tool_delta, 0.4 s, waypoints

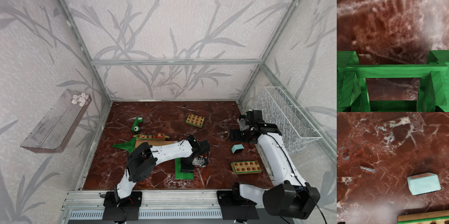R 390 696 385, 3 93 36, 100 0 -8, 88. L 91 814 269, -7 100 -3, -2 -3 -100, 67. Camera 886, -1 77 64, 100 1 0

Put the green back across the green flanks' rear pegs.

R500500500500500500499 L454480385504507507459
